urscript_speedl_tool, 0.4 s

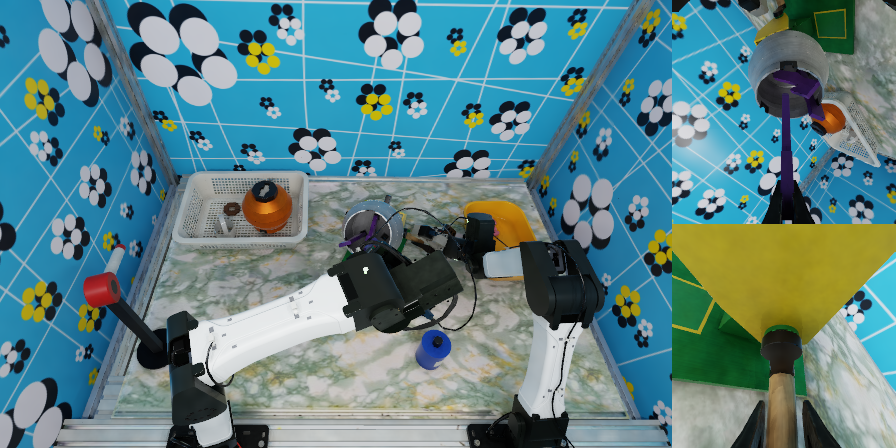R 243 834 619, -71 41 57, 36 -48 80, 28. L 74 559 378, -5 52 85, -59 68 -44, 8. Camera 876, 2 78 62, 100 -2 0

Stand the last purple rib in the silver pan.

speedl(in_tool([0.000, 0.000, 0.000, 0.00, 0.00, 0.00]), a=5) # right
rq_move(179) # right
speedl(in_tool([0.052, 0.021, 0.056, -0.04, -0.06, -0.05]), a=5) # left
rq_move(255) # left
